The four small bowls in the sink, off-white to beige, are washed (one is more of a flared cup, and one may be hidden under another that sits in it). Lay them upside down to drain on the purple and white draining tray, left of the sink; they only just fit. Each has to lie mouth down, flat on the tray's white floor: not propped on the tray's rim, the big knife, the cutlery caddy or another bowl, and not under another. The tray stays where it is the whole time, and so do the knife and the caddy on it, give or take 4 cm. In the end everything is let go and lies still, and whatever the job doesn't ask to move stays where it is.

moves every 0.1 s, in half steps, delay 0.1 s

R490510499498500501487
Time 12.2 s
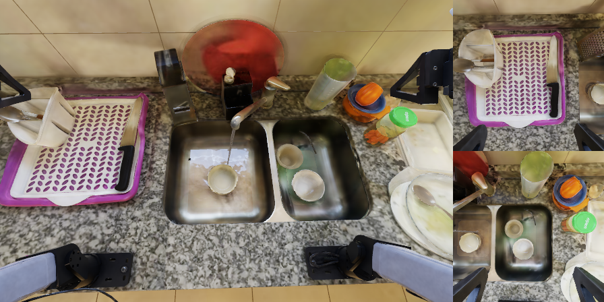C565 R585565310497588547600502504092 L409566306500589546600499502092

R483522499497502502487
R466542499495504503467
R451550499495506503474
R456540498499508503487
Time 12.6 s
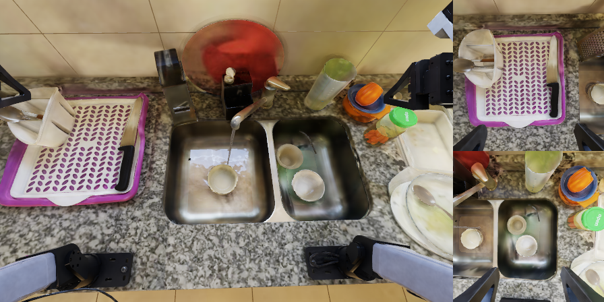C565 R581572309494591542600504505060 L409566306500589546600499502092

R457536500504512502488
R458538502504514502488
R451546499504514502494
R451548502502514503500
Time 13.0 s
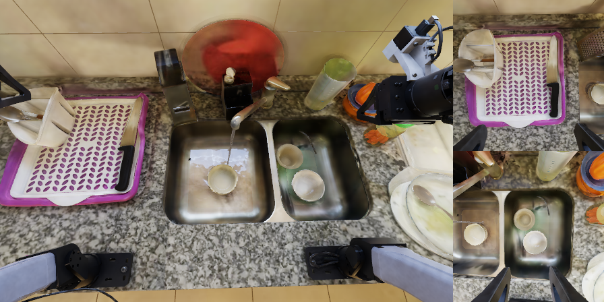C565 R572582308493593537600506504042 L409566306500589546600499502092

R452550503503516505500
R453548505505516504500
R452548503505516504500
R450548504505516504500
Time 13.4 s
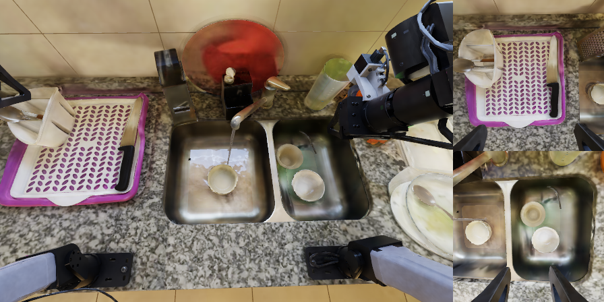C565 R563593306493595532600507501042 L409566306500589546600499502092

R450548504506516506500
R451552506505516504500
R451556506503516505500
R450558507501516504500
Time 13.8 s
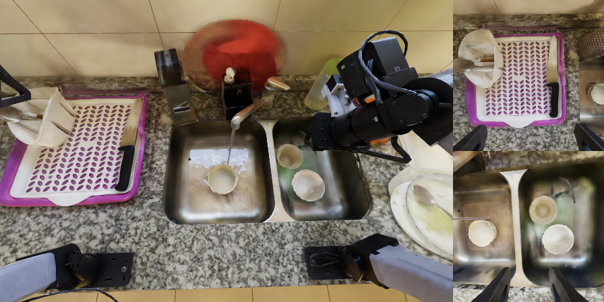C565 R554603304492595530600509498042 L409566306500589546600499502092

R447564504501516504500
R446566502501516504500
R446564502501516504500
R446562502501516504500
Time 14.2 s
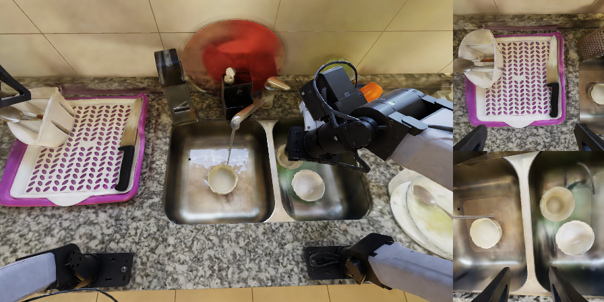C565 R545614302491596527599511495042 L409566306500589546600499502092

R445564500501514504500
R446564498501514504500
R446566495502514503500
R446564495502516503500
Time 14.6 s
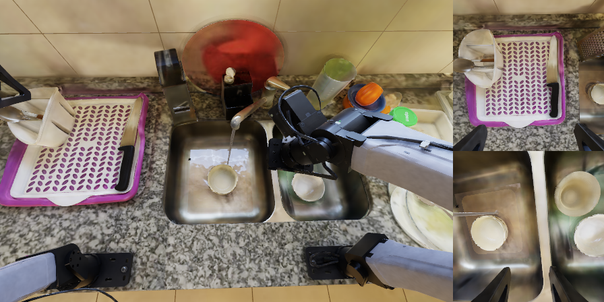C565 R536626300490596525599512491042 L409566306500589546600499502092

R446564495502516503500
R447566497502516506500
R449570495502516506500
R452568496502514506500
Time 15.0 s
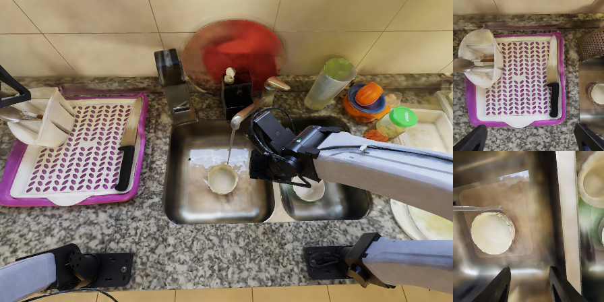C565 R528637297489597523598514487042 L409566306500589546600499502092

R467546500502512503500
R472538504505512504500
R476536504504510502500
R478542500503510501500
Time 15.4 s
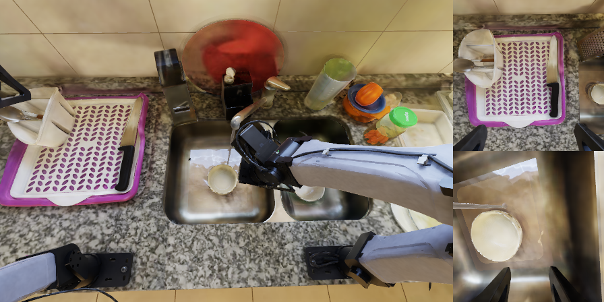C565 R521645297487597523597517483042 L409566306500589546600499502092

R486542497500508500500
R490534499502508499500
R494526502502506499500
R494522499
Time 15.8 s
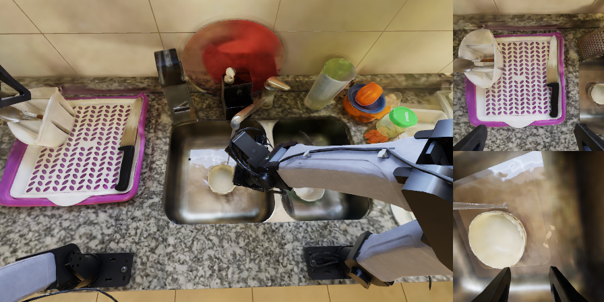C565 R518650297487596523596518480042 L409566306500589546600499502092

R497522499
R499524498501504497500
R499526498499506496500
R499524496499504496500
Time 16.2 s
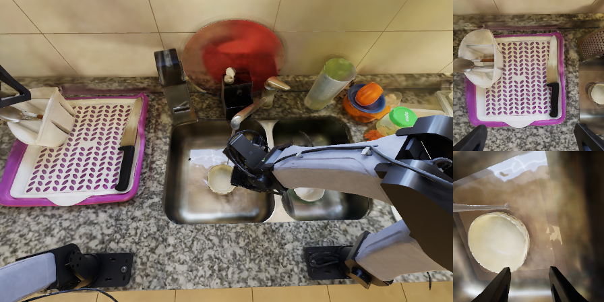C565 R517653297486596523596519479042 L409566306500589546600499502092

R502516496
R502510499
R503506498
R505506497
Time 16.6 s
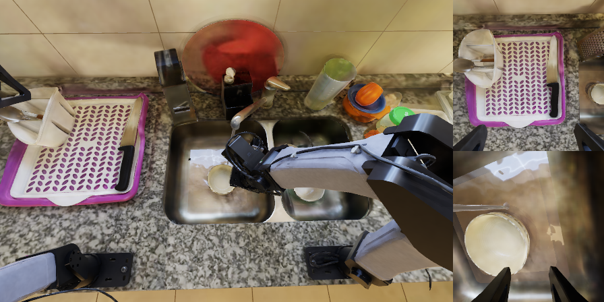C565 R516655297486596523596519479042 L409566306500589546600499502092

R505508497
R505508497
R507508496
R507508496
R507508496
R507508496
R507508496
R508506497
R506504498
R504502499
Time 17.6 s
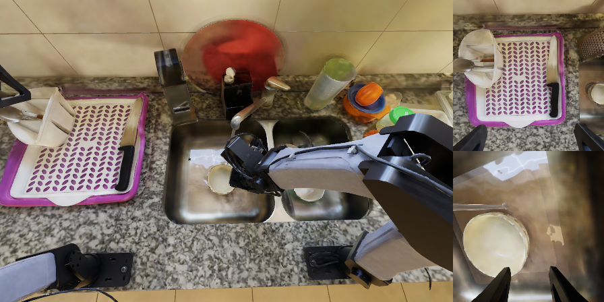C565 R516655297487596523596518478042 L409566306500589546600499502092

R504502499
R503502498
R504500499
R503500498
R504500499
R504500499
R503500498
R504500499
R504500499
R504500499
R504500499
R497510499
R493518500501502497500
R485528503502502496500
R478528510
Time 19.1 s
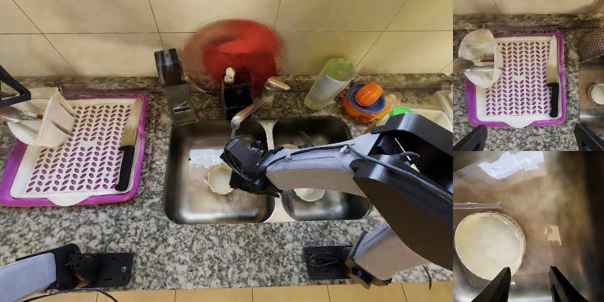C565 R517658296490597522596515478042 L409566306500589546600499502092

R471522517507502503500
R472514523509502506500
R475508524509500506500
R478508522506500506500
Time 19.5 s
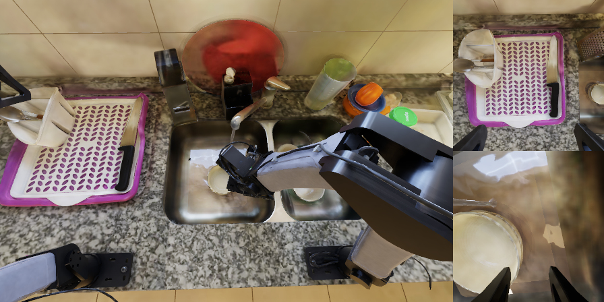C565 R516663295492597522597513478042 L409566306500589546600499502092

R480508520506500506500
R482508519505500504500
R483508518505500504500
R483504518505500504500
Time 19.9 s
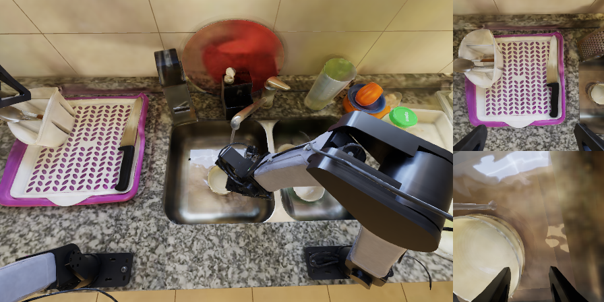C565 R515666296491597523596514478042 L409566306500589546600499502092

R485498517505500504500
R487494516505500504500
R487492516505500504500
R488494515
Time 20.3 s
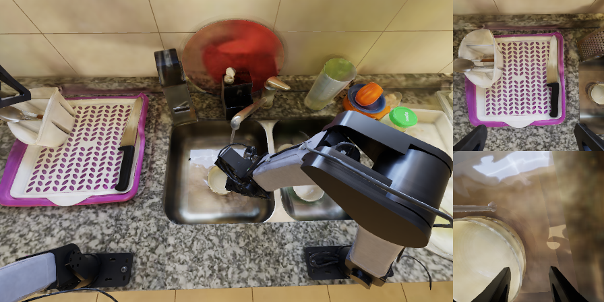C565 R515667297491597523596514478042 L409566306500589546600499502092

R487494513
R487494513
R489494512
R489494512
R489494512
R489494512
R489494512
R491494511
R494496509
R498500504
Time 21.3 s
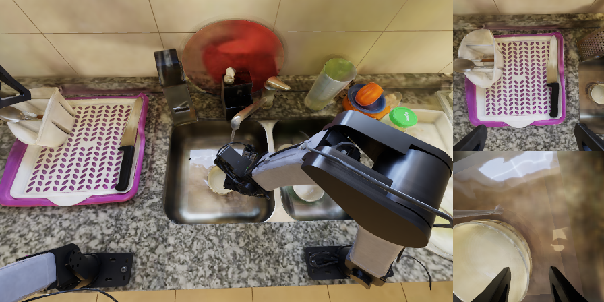C565 R514666298490596525596516478042 L409566306500589546600499502092

hold
hold
R499500503500500500460
R499500503500500500460
R499500503500500500483
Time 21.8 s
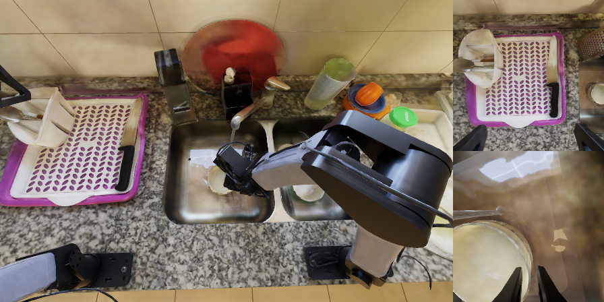C565 R513666298490596525596516478011 L409566306500589546600499502092

hold
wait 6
R502494499 L509502499503504498500
R502486499 L518502498507508496500
R502468499 L542504494514516488500
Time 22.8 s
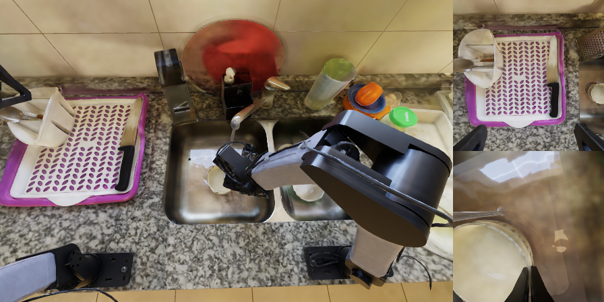C565 R513666298490596525596516478004 L409567306500589546600499502092

R499450498 L563496490523526485500
R497430499501498504498 L583492488532534479500
R496412501503498508498 L594488490537540476500
R491402501503498519498 L598488492539544472500
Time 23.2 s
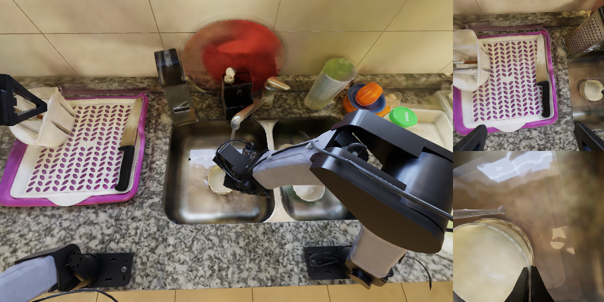C565 R513662298490596525596516478004 L417570303510585551599493493092

R489402495503496527498 L599488497541546471500
R490406485502494539498 L599486497542546472500
R494414473501490545498 L600484496542546472500
R487416466500488550498 L599480494543548471500
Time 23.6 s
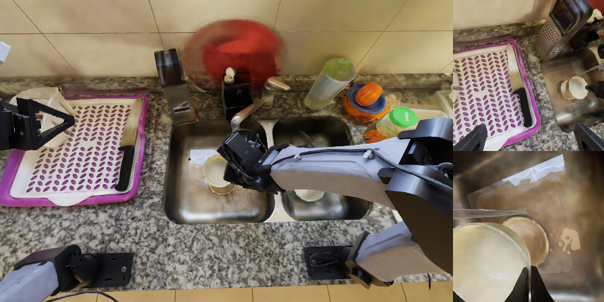C565 R512648299478593529593528478004 L430573300530575559595483473092

R468408471504486557498 L597476494542546470500
R455400475509484564498 L594474493542546470495
R451396477508484567498 L592472490542548470495
R451394477508484567498 L588472485542548470490
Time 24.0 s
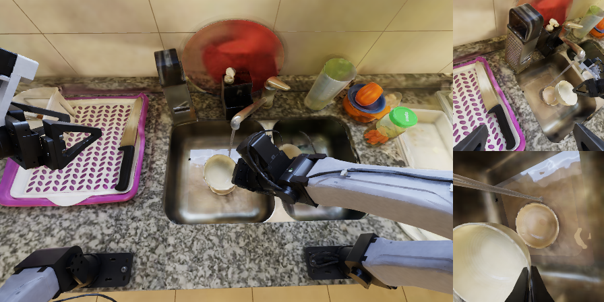C565 R511638294458586529586548482003 L442574298551561561585477452089

R450390478509484568498 L586472481541546468492
R450384478510484570498 L584470475541548468495
R450378478509484571498 L580466473541548468500
R449372481510484573498 L575464469541548468500
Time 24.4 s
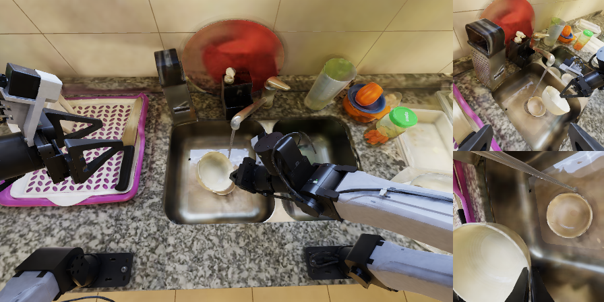C565 R507627291436572528572569487003 L454576295570544556570476432080

R452366482510482573498 L572464464541548468500
R461392485509484557498 L552462470532536476500
R465386483510484555498 L548462468532536476511
R467380479513482559498 L551462464533538478511
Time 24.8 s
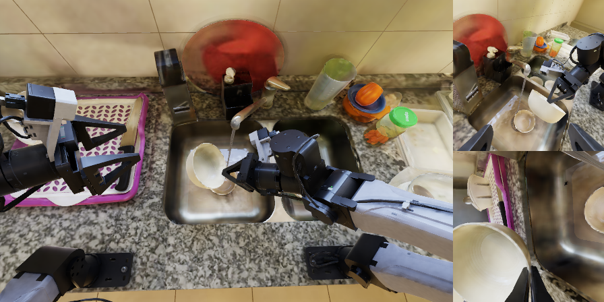C565 R501615290420554527553584490003 L463576291584528547553479418082

R473394482513484552498 L542472465526534481506
R475382481513484556498 L543472464528536481500
R474372479514482558498 L546468465532538479500
R481384479514484553498 L540476466527534482500
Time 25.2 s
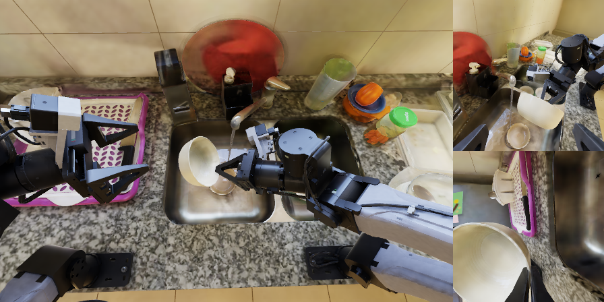C565 R497606289411539524538592493003 L469575288592516537539484409090

R482372476515482555498 L539472469527534482500
R487372473515482555498 L538472475525532483500
R490376473515482552498 L537478476522530486500
R494382473518482548498 L527480480518524488500
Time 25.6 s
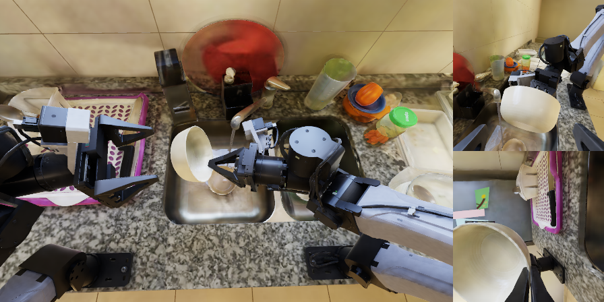C565 R494595288405521522521598495003 L475574284597506524524491403090

R497392471517482544498 L518478483518518491500
R500404471517484539498 L513480484514514493500
R501414473516486535498 L512484482511512495500
R502424474514486532498 L512492485507510496500
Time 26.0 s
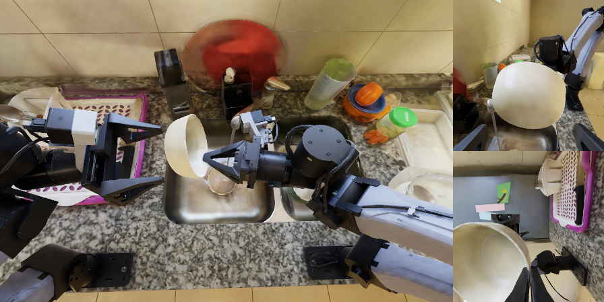C565 R492585287402507519506600498003 L478573284598502518518496402090

R504436473513486527498 L508496487503510498500
R504442473513486523498 L505498489501508497500
R504446473512488521498 L505498489501506497500
R503446476512488521498 L504496488502506499500
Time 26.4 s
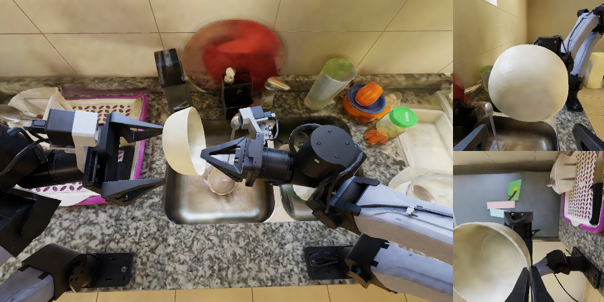C565 R492580287401499517499600499003 L478573283599500516516498401090

R503446476513488523498 L503498491500506500500
R504450478513490520498 L503498491
R503456476514490517498 L503498491
R506458477514490514498 L503498491
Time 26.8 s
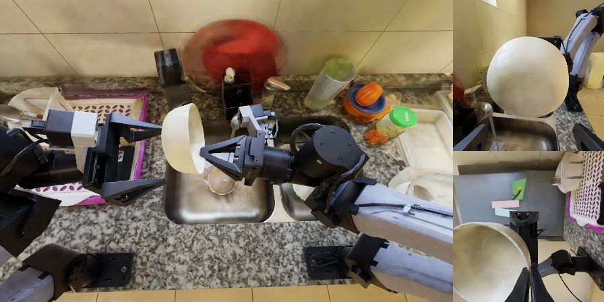C565 R492578287401496517495600499003 L478573283599500515515498401090

R507462478513490513498 L503498491
R507464478513490513498 L503498491
R504462478513490513498 L502498492
R504462478512490514498 L501498494
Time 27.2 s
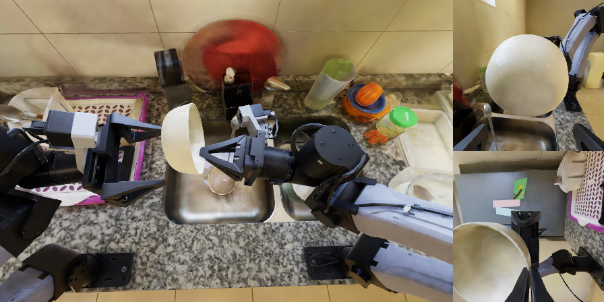C565 R492578286401495516495600499003 L479573283599500514514498401090

R504464478512492514498 L502498496
R504462478513492513498
R506464479513492513498
R507466481512492511498
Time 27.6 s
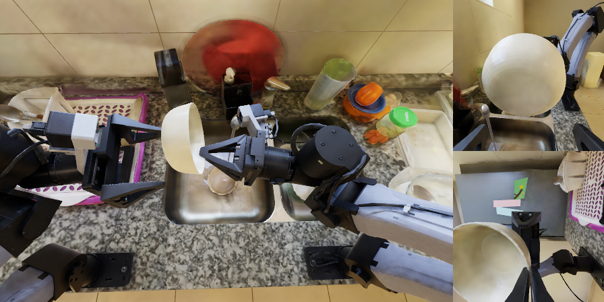C565 R492577286401495516494600499003 L479573282599500513513498401090

R507464481512492511498
R506464479513492513498
R506466479512492511498
R506464479512492511498
R506464479512492511498
R506466479512492511498
R507464481513492513498
R507464481513492513498
R506464479512492511498
R506464479512492511498
R506466479512492511498
R506464479513492513498
R506464479513492513498
R506466479512492511498
R503482491506496506498 L509500506501502494500
R500500500500500500498 L518504509503504491500
L530506516504506485500
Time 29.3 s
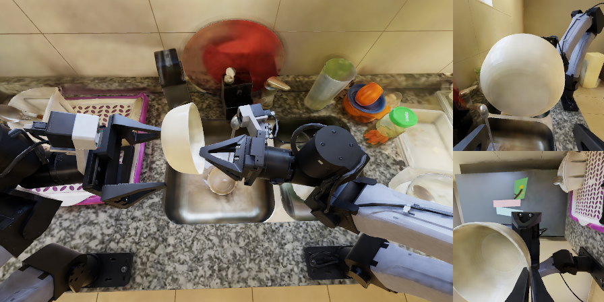C565 R492578286401495516495600499003 L480572282599499512512498401090

R499494496 L535514520502506482500
R503482493505498504498 L530508516503502483500
R502476492507496507498 L524492508507498486500
R503474491508496509498 L516474502511496488500
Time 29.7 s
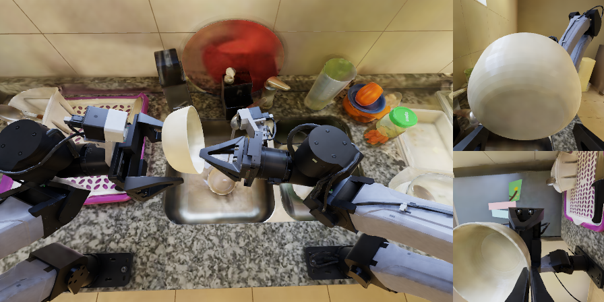C565 R491581287401498517498600496003 L486576285600495506506493400090

R503476491507496507498 L514472500512496489500
R503476491507496507498 L509466499510498493500
R502478492507496507498 L504456499510498493500
R502478492506496506498 L501446497511500495500
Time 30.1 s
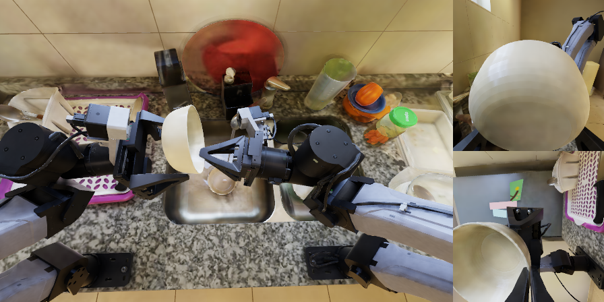C565 R491580287401498517497600496003 L488574286599493509509494401090

R502480492506496506498 L497442495511500495500
R502486489505496504498 L497450495511502495500
R502494489 L497450495511500495500
R502500489 L497452495511500495500
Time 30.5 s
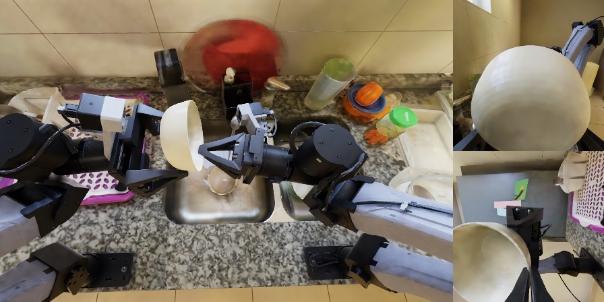C565 R491577287402494517494600498003 L488570286599493509509493401091

R503502491 L495448496513500494500
R503504491 L495448496514500493500
R503508491 L494446494514500493500
R504512488 L494442494514500493500
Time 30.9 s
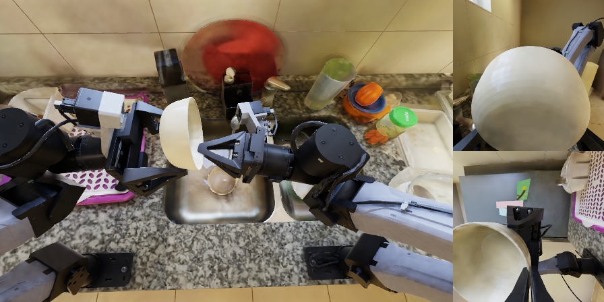C565 R491576287402492517492600499003 L488569286599494509508492401091

R504512488501496494498 L492438496516500492500
R504516488501496494498 L492442496515500490500
R502518489500496493498 L492446496515500490500
R502522489500496493498 L494448494517500489480
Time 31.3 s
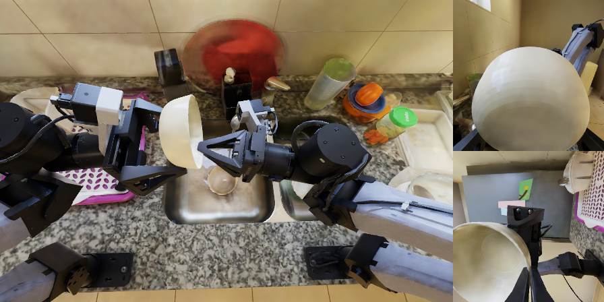C565 R491574287402491517491600499003 L488567286599495509508491401091

R502522489500496493498 L494448494517500489480
R504522488500496493498 L494450494518500491481
R504522488500496493498 L494450494518500491481
R502522489500496493498 L494450494518500491481
R504522488500496493498 L494450494518500491490
R504522488500496493498 L494450494518500491490
R504522488500496493498 L494450494518500491490
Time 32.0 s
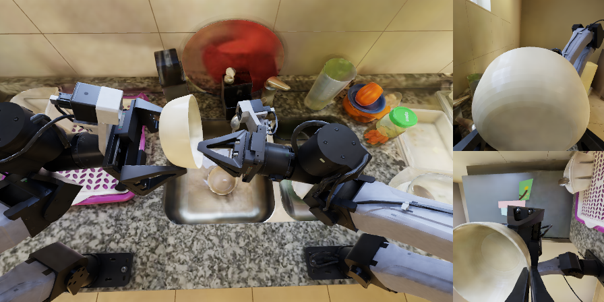C565 R491574287402491517491600499003 L488567286599495509508491401091

R504522488500496493498 L494450494517500489490
R504526488499496491498 L494456494515500490490
R504532488498496489498 L494462494513500491490
R504534488497496488498 L496464493513500491490
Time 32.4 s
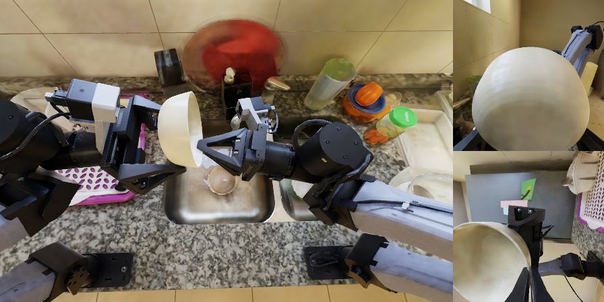C565 R491573287402489516489599501003 L488566286599494509508492401091

R504534488497496488498 L496464493513500491490
R501518494498498494539 L498482497507500496490
R500498500500500500539 L500500500500500500490
R500496500501500502524 L500506500
R502494499 L502526503493500504490
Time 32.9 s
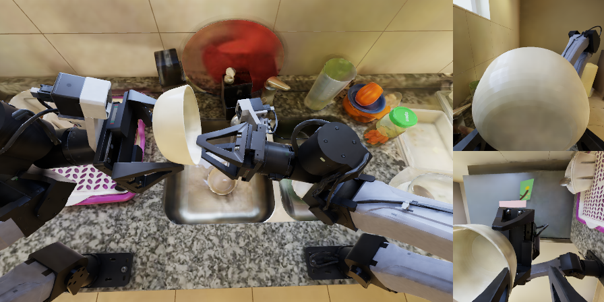C565 R491574288402490516490600500041 L488562286599492508508495400091

R508496497 L495526503493500504490
R514496496 L488528503493500504490
R527510494501502494500 L473532506491496511490
R543522493500504486500 L459538510488490515490
